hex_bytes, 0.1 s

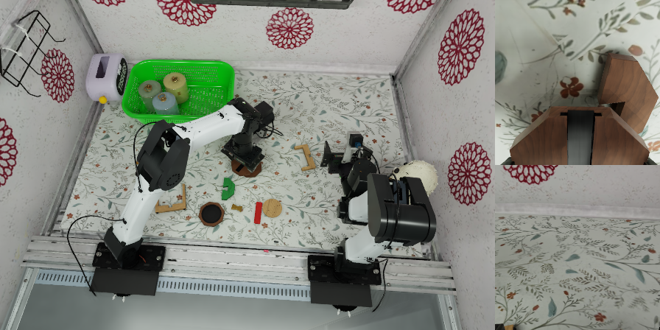R 291 794 503, 0 18 98, 100 -1 0, 93. L -15 869 475, -1 100 -8, 80 -3 -59, 75. Camera 912, 0 88 48, 100 0 0

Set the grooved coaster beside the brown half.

8008008008008008000008197BB8028098068DA500
